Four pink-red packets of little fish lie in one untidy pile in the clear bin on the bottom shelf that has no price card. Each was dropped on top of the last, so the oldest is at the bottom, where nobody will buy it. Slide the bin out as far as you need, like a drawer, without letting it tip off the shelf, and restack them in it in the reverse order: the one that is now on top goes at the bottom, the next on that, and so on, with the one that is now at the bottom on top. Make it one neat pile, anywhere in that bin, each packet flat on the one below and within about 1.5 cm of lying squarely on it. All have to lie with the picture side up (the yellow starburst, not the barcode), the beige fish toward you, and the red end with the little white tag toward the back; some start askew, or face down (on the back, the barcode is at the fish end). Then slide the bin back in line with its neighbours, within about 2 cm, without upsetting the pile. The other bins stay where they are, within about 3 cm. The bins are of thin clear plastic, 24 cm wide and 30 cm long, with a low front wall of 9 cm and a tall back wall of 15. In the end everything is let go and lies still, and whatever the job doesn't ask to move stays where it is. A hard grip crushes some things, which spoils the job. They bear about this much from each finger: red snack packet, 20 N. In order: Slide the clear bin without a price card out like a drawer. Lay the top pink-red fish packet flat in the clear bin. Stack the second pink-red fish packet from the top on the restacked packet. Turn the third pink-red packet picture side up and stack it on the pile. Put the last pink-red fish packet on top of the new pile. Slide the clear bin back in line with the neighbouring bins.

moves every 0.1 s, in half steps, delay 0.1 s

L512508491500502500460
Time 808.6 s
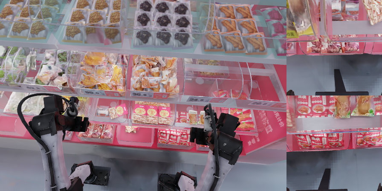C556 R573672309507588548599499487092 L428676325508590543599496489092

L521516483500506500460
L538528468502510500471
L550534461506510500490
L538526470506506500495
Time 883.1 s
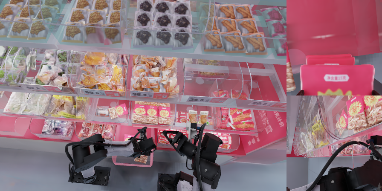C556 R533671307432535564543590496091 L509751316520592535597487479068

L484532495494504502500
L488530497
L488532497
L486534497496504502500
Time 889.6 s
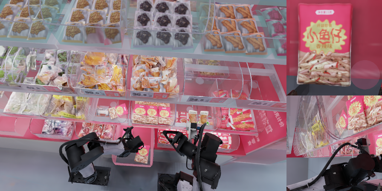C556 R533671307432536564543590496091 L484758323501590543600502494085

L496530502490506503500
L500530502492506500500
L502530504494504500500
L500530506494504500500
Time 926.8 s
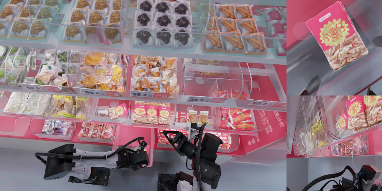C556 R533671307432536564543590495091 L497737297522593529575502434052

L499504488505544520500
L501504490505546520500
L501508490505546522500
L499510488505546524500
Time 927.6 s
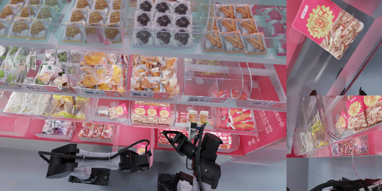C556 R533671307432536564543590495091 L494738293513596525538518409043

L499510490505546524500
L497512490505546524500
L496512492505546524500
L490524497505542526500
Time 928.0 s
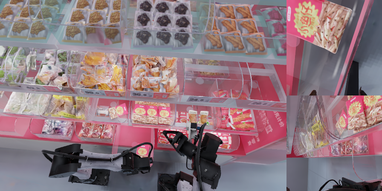C556 R533671307432536564543590495091 L492740290507597524514523404043

L486530503505536524500
L486530505505528522500
L488532509505518514500
L493534510505510510500
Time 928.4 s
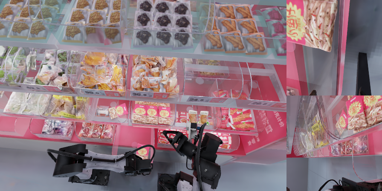C556 R533671307432536564543590495091 L491743290502597524495524403043

L495532512504504506500
L493532512504502506500
L493532512504500506500
L493532514504498506500
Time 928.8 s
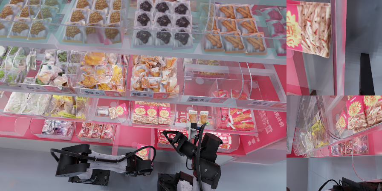C556 R533671307432536564543590495091 L492746290503597524491524403043

L491532515504498504500
L489526513
L487520511502498506500
L487516511502498508500
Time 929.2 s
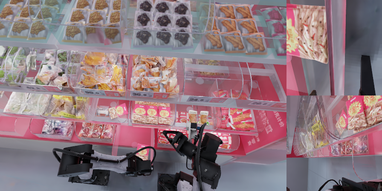C556 R533671307432536564543590495091 L493748290504597524491525404043

L489516511502498506500
L489514511502498506500
L489514511502498506500
L491512511502498504500
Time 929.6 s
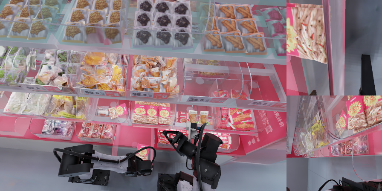C556 R533671307432536564543590495091 L493749290503597524490525404043

L492508508
L496502504
L498500502
hold
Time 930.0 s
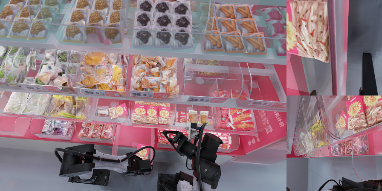C556 R533671307432536564543590495091 L491750291501597525491525404043

hold
L500500500500498500495
L500500500500498500495
L500500500500500500493
L502500500500500500493
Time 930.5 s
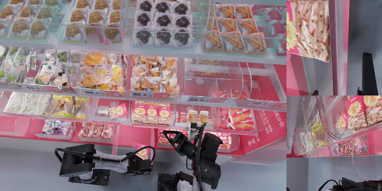C556 R533671307432536564543590495091 L491750291501597525491525404037

L500500500500500500493
L502500500500500500493
L502500500500500500493
L502500500500500500493
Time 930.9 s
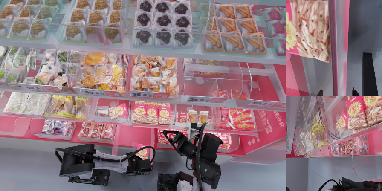C556 R533671307432536564543590495091 L491750291501597525491525404027

L502500500500500500493
L502498500500500500493
L502498500500500500493
L502498500500500500493
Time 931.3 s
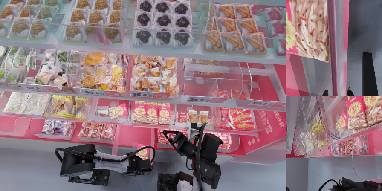C556 R533671307432536564543590495091 L491750291501597525491525404017

L502498500500500500494
L502498500500500500495
L502498500500500500495
L502498500500500500495
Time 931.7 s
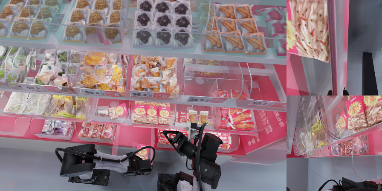C556 R533671307432536564543590495091 L491750291501597525491525404009

L502498500500500500495
L504496502502502498495
L506490504502502498506
L508484504
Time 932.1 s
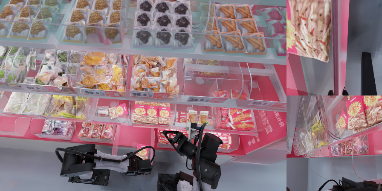C556 R533671307432536564543590495091 L491751291500597525492525403008

L508478506
L508474508
L509476510
L509478510504502496500
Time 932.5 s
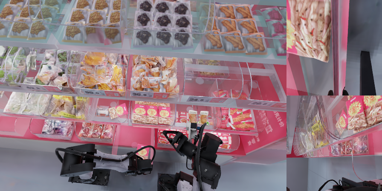C556 R533671307432536564543590495091 L491750291499597523491523403008

L509480510506500494500
L510480507506500494500
L510480507506500494500
L510480507506500494500
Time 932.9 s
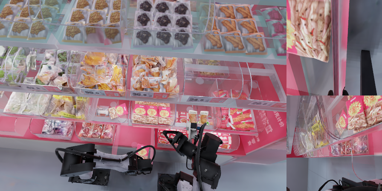C556 R533671307432536564543590495091 L491749291498597523490523403008

L510482507506500492500
L513484509506500492500
L509488512506500494500
L507492512508500498500
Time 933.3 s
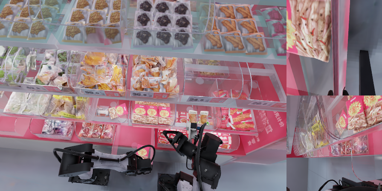C556 R533671307432536564543590495091 L491748290500598522490522403008

L505494512508498498500
L505494512506498498500
L505494512506498498500
L505496510
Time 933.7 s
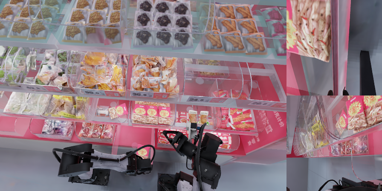C556 R533671307432536564543590495091 L491748291500597523490523403009

L504496508
L502498506
L504498504
hold
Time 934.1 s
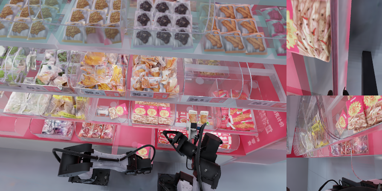C556 R533671307432536564543590495091 L491747292500597525490525404009

hold
hold
L500500506
L501500510
L499502518500500502500
